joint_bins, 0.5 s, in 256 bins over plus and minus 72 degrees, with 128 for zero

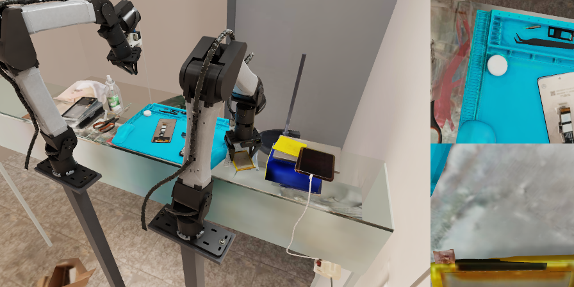R joints 0 106 65 -50 0 -42, 316 -231 23, 0 1 -100, 66 -75 -1, 64. L joints -7 85 83 -65 -9 -20, 342 213 223, 42 11 -90, 25 -97 0, 13. Camera -332 -470 591, 71 37 -60, 47 -88 1

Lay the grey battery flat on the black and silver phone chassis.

132 124 135 116 128 133 159 128 128 128 128 128 128 37
